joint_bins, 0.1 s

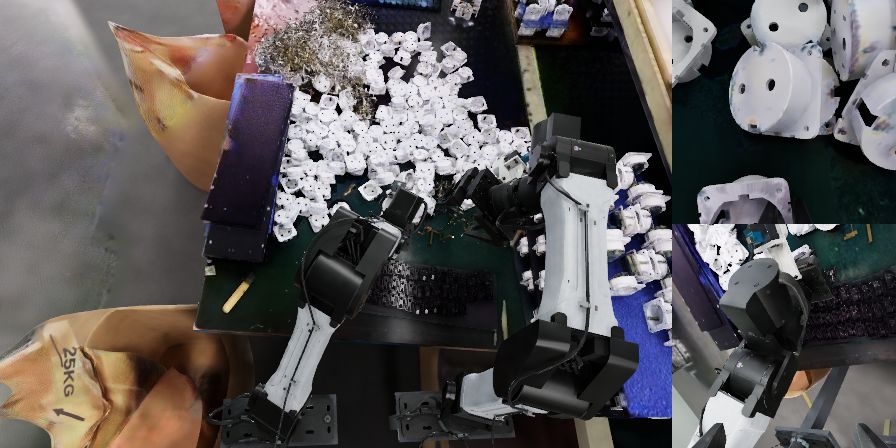R joints -17 91 89 -84 -31 21, 302 -159 318, 22 48 -85, -53 -67 -51, 72. L joints -34 131 70 -1 -8 -15, 413 -85 21, 47 -14 -87, -29 -96 0, 10. Camera -19 59 982, 43 -2 -90, -4 -100 0

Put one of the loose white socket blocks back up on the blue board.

128 128 128 128 128 128 191 128 128 128 128 128 127 0
